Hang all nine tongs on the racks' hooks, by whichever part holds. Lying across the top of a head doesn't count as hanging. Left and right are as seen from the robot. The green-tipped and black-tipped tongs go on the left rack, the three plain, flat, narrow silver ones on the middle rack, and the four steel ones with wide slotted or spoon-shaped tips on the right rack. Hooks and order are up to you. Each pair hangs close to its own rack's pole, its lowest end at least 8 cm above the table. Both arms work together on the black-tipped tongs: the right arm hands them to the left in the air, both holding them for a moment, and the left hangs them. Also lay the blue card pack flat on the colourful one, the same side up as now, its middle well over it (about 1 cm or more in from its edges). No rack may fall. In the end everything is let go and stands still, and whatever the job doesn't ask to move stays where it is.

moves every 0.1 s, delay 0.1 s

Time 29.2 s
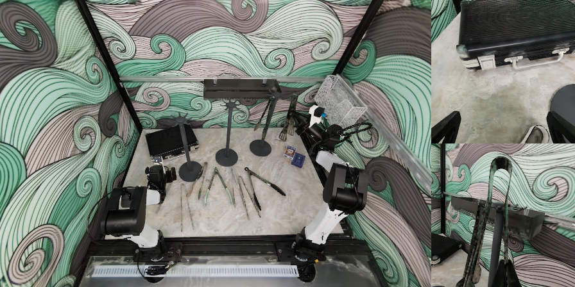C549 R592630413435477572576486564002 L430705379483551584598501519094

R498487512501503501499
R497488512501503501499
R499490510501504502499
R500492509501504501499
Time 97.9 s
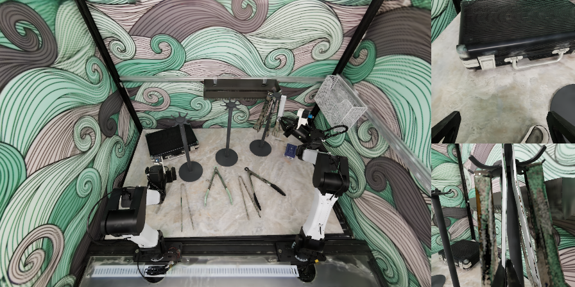C549 R581645420424473559559511580002 L430705379483551584598501519094

R500504499
R500502500
hold
hold
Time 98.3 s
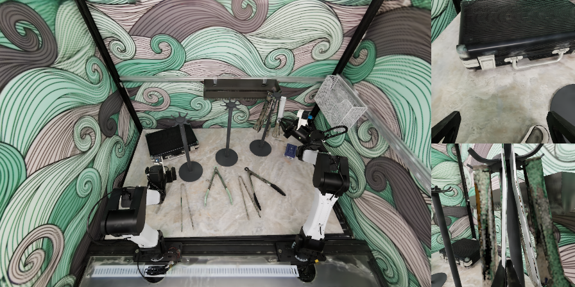C549 R581646420424474559558512580002 L430705379483551584598501519094

hold
R500500500500500499514
R500500500500500499513
R500500500500500499510
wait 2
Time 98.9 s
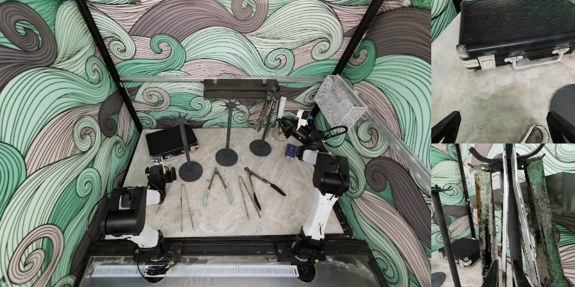C549 R581646420424474559559511580014 L430705379483551584598501519094

hold
R505499496
R510499492
R519499486
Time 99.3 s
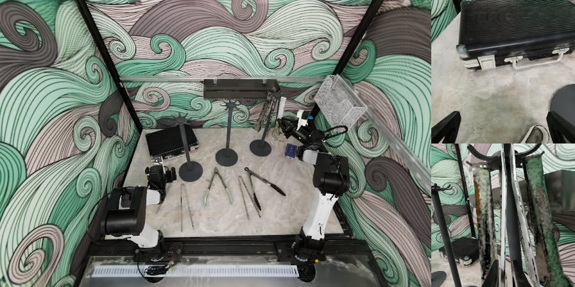C549 R582647420424475560559512580014 L430705379483551584598501519094

R523495480
R519500476496501498500
R511505474491503496500
R498511472487505493500
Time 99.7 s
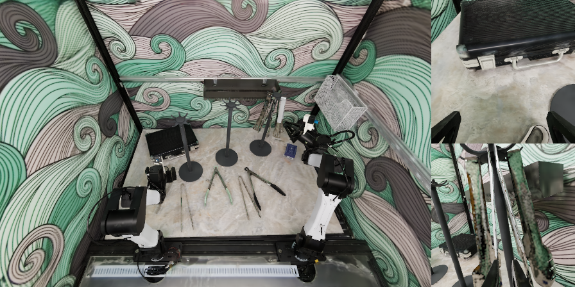C549 R590652416426479563561517577014 L430705379483551584598501519094

R491514473486507490500
R484522475484507488500
R481531477482508487500
R484528485485507490500
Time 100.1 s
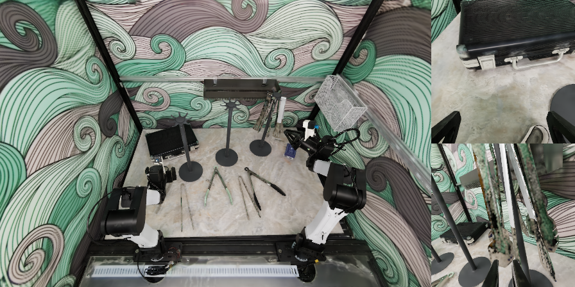C549 R589657406429495570567524570014 L430705379483551584598501519094

R482529483485507489500
R482529481484508488500
R483522482487506489500
R480519479487506489510
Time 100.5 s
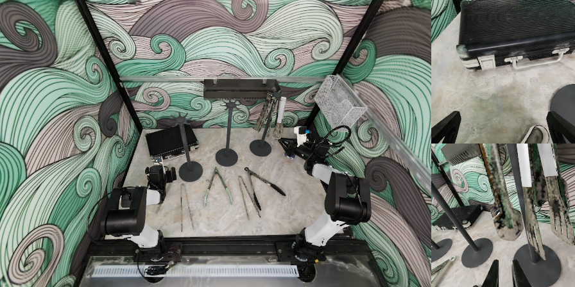C549 R583667400434515573574528561014 L430705379483551584598501519094

R480522478486507488510
R481521479487506489505
R480519478487506489500
R481520477486507488500
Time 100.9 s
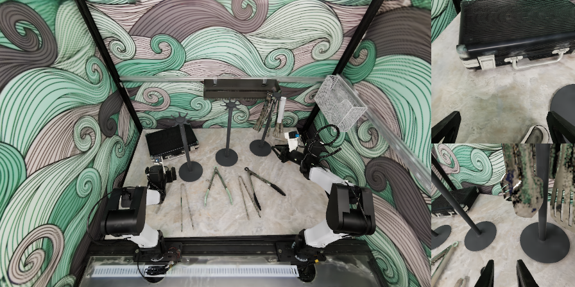C549 R576673393439532573579529554024 L430705379483551584598501519094

R483517478487506489500
R481517476487507489500
R482519475486508488500
R483517477488507490500
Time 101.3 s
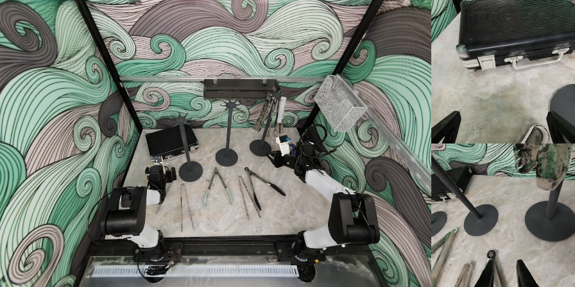C549 R569680386446549569584527547024 L430705379483551584598501519094

R483517476487508490500
R484518476486509489500
R485515478487509491500
R483513477487509491500
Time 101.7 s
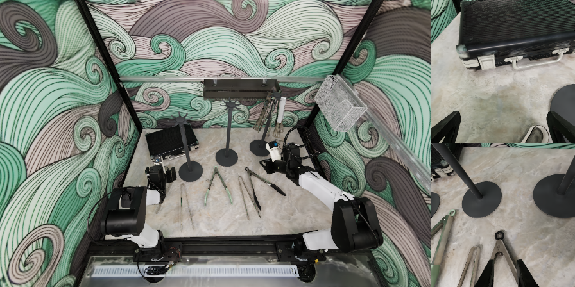C549 R561687378455565562589523540024 L430705379483551584598501519094

R484511477488511490500
R484505481490510491500
R482505481490510491500
R483508482489511491500
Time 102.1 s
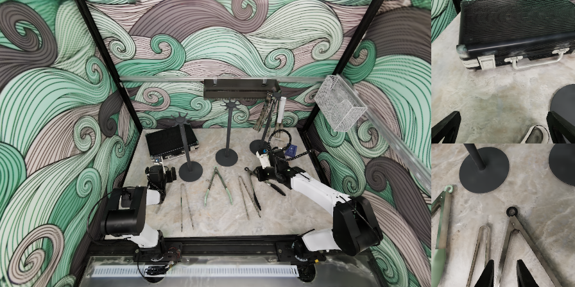C549 R554693368465578552592519534024 L430705379483551584598501519094

R485511483489510491500
R483514479488510491500
R484513478488511491500
R482511479489510491500
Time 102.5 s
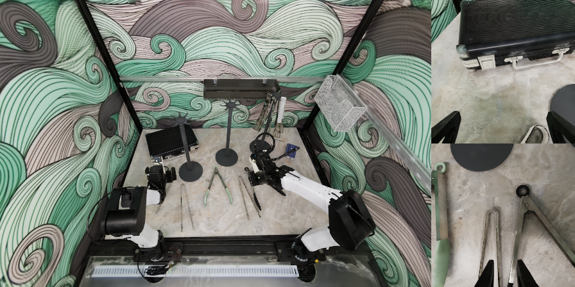C549 R548698360476587542595513527024 L430705379483551584598501519094

R489505487493509494500
R493504490495509495500
R494502491496508495500
R491502492496507495500
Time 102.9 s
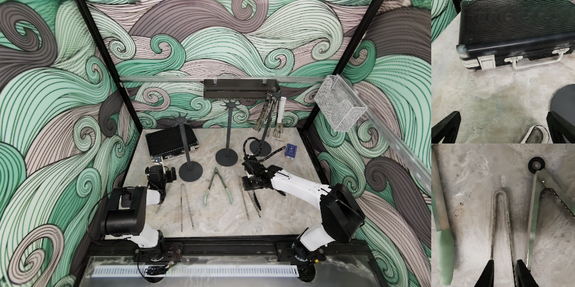C549 R544702354485593534598508521024 L430705379483551584598501519094

R489502492496505496500
R492501494497505497500
R494500495498505497500
R494499496499504498500
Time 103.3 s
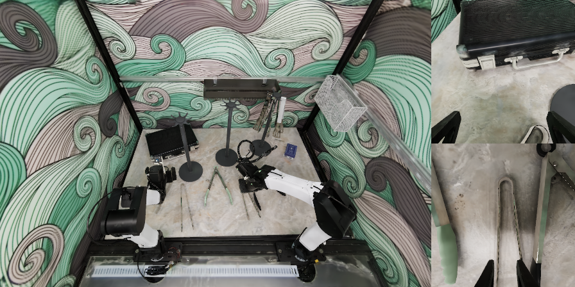C549 R541704351490595529598505518024 L430705379483551584598501519094

R493499496499504498500
R493499496499504498500
R494498498500503498500
R495497500501503498500
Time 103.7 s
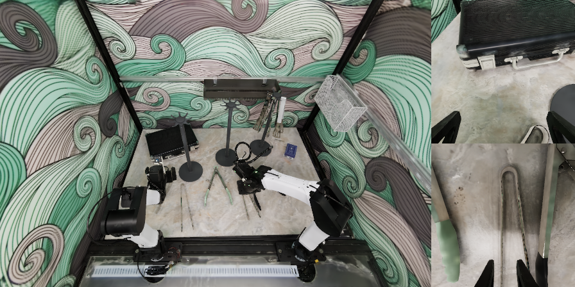C549 R539705348493596526599503516024 L430705379483551584598501519094

R497496502501503499500
R497495503
R497495503
R497495503
